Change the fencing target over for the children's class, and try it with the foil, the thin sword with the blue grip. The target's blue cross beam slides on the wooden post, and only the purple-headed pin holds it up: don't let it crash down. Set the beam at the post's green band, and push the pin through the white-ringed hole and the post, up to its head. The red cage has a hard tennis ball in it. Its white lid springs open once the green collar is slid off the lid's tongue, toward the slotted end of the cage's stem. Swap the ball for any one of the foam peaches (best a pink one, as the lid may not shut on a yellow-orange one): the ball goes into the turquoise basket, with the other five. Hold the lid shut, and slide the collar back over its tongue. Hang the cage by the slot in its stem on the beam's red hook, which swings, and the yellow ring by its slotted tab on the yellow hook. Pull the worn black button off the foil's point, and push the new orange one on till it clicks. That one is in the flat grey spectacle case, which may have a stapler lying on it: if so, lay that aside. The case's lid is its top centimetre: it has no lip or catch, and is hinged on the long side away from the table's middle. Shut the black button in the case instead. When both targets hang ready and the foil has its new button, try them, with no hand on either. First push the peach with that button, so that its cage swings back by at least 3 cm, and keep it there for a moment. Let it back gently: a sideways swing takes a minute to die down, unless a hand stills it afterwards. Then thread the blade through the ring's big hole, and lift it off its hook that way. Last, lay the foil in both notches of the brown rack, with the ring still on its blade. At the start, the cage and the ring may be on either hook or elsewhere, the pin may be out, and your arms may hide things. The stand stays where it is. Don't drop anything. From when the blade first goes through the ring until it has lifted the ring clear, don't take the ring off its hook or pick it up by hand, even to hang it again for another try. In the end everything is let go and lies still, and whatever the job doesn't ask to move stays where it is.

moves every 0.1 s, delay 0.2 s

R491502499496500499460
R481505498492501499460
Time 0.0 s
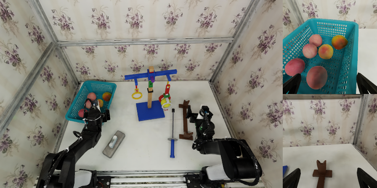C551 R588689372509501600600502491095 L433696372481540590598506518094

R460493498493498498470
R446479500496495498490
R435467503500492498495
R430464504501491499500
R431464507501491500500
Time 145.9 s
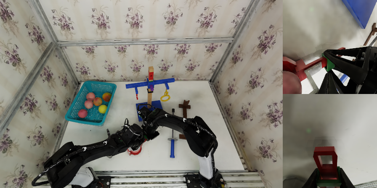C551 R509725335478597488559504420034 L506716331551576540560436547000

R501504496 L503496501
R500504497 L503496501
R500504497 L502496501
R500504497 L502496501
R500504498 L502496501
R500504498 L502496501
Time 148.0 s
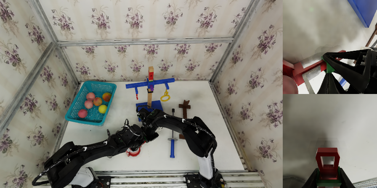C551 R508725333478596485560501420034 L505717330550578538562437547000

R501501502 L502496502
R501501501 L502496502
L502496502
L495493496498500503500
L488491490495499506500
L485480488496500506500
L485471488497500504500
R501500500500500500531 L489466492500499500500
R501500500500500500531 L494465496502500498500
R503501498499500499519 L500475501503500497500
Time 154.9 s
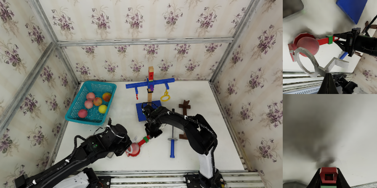C551 R514726338477596484561501421024 L486689315548580537563440549000

L462499467499501499500
L465505468499502499500
L476519478500502498500
L488528486501502497500
L497538492499503499500
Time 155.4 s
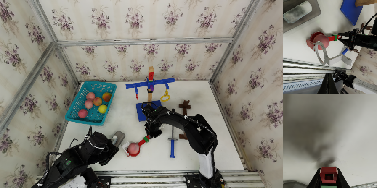C551 R514726338477596484561501421024 L472684305550576542559434547000

L502536496498502499500
L506519500500502498500
L507506501501502496500
L507496501503502495500
L506495501502502495500
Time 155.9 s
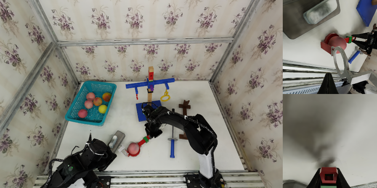C551 R514726338477596484561501421024 L468699302547579539561439550000

L505497499501502496500
L504498499501502497500
L504499499501502497500
L503499499
L502499499
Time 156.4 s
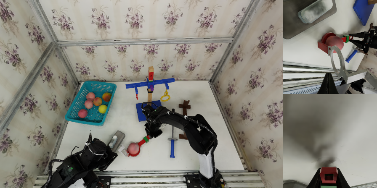C551 R514726338478596484561501421024 L469698303550577540560436548000

hold
hold
hold
hold
L514489513502499499500
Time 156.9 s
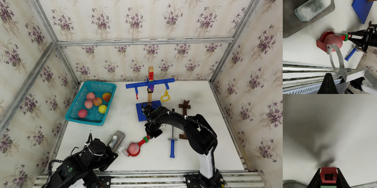C551 R514726338478596484561501421024 L470697302552576540559435547000

L528478527505499497500
L543474538505499496500
L552470545507498494500
L555478547508498492500
L556486547509498491500
L550500543508498491500
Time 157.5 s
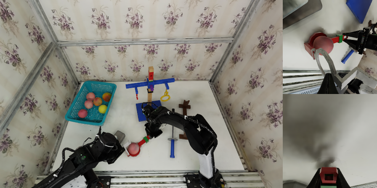C551 R514726338478596484561501421024 L480696311551578538562437547000

L545510539508497492500
L533516530506497493500
L524522522505498495500
L512526512503498498500
L506526507501498500500
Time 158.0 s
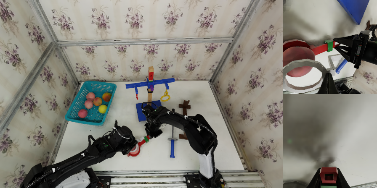C551 R514726338478596484561501421024 L495704322552576539560435546000

L500526502500498501500
L497527499498498504500
L496521498498498504500
L495518497497498504500
L493518495496498505500
